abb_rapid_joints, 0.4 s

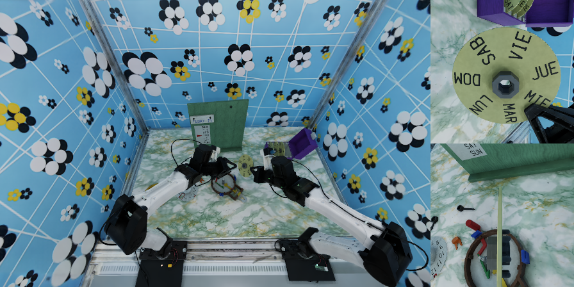R joints 35 63 43 -13 -3 30, 290 -95 196, 66 52 -54, 29 -84 -46, 2. L joints -34 81 56 -9 30 -61, 291 3 207, 31 -82 -48, 0 -51 86, 44. Camera -129 66 893, 64 1 -77, 0 -100 -2
T_ROB_R: MoveAbsJ [34.6,63.5,43.5,-12.7,-3.3,30.1], vmax, fine, tool0;
T_ROB_R: g_MoveTo 2.1;
T_ROB_L: MoveAbsJ [-34.1,81.0,56.4,-8.6,29.7,-60.9], vmax, fine, tool0;
T_ROB_L: g_MoveTo 44.1;

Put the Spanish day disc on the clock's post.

T_ROB_R: MoveAbsJ [37.5,62.1,40.7,-8.8,-2.1,33.2], vmax, fine, tool0;
T_ROB_R: g_MoveTo 0.0;
T_ROB_L: g_MoveTo 44.2;
